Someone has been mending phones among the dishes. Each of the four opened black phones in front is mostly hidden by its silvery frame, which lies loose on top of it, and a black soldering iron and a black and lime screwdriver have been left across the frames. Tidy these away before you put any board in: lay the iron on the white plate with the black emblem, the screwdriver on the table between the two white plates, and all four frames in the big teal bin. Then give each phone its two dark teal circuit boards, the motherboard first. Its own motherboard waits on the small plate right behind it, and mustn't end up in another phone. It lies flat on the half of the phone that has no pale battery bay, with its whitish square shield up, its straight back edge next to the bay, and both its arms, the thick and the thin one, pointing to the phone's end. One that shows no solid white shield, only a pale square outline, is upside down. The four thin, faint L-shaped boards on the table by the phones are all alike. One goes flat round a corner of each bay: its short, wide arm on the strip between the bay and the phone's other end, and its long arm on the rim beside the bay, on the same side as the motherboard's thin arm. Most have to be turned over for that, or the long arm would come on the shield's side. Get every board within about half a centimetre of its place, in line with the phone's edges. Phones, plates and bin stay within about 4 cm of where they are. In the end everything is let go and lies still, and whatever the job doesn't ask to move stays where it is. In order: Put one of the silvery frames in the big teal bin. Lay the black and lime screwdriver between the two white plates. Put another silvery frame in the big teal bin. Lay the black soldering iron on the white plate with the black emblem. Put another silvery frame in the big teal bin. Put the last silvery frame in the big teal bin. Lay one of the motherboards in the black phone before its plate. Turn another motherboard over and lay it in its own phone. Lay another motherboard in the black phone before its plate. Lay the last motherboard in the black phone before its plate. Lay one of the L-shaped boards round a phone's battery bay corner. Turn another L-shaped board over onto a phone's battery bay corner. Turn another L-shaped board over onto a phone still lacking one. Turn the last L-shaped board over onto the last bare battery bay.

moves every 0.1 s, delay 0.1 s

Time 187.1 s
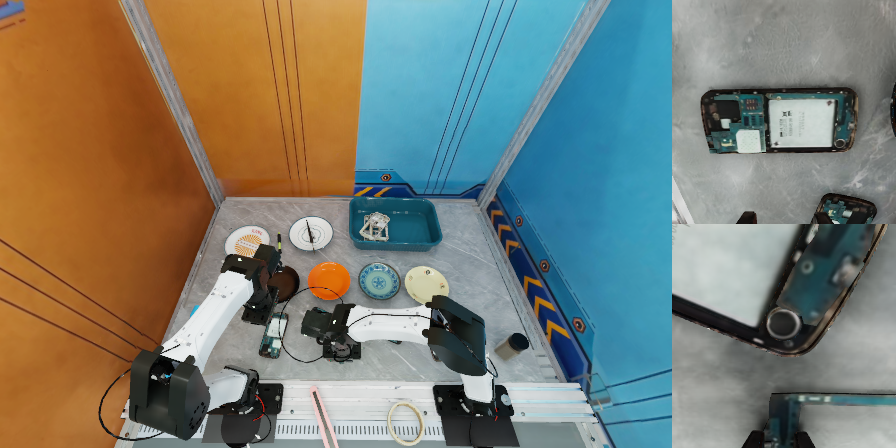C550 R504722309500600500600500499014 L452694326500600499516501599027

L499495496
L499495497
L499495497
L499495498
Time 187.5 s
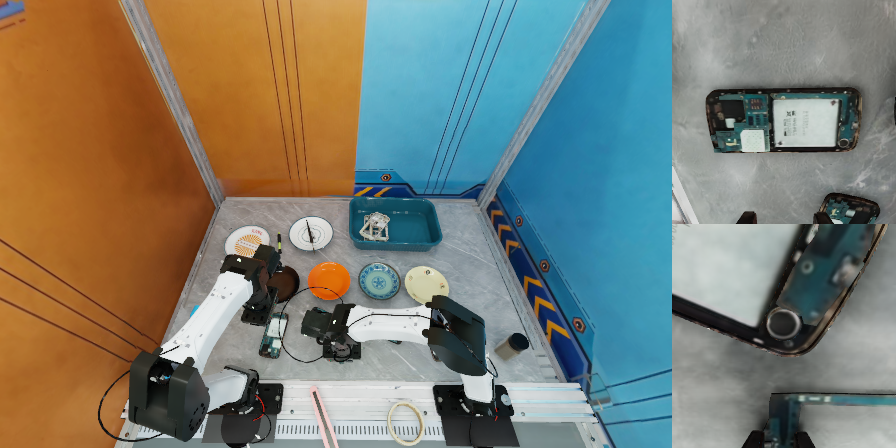C550 R504722309500600500600500499014 L452694325500600499516501599027

L499497499
hold
hold
hold
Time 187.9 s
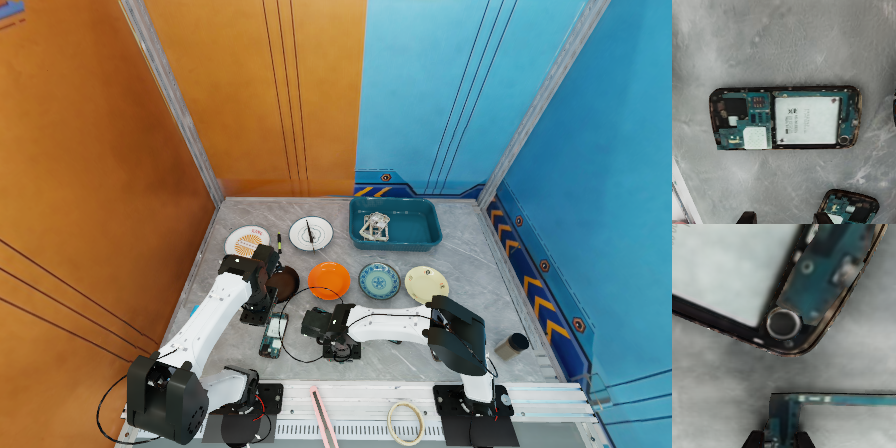C550 R504722309500600500600500499014 L452693325500600499516501599027

hold
R501492500 L508499507503501495540
R501482500 L515498513507502491540
R502468502502497502500 L522497519510503486533
R503454505504495505500 L526496524512504483513
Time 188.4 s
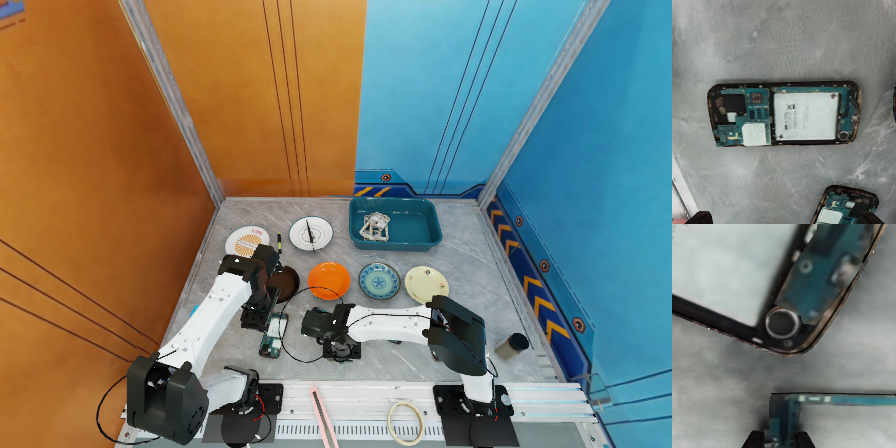C550 R505722309501600499600499499014 L453693326503600500517499599069

R500449507506495508500 L524497522510504484507
R499449513510492514500 L527498524511505483500
R500457518512490517500 L530497525513506481500
R504465520514487519500 L533496526515507478500
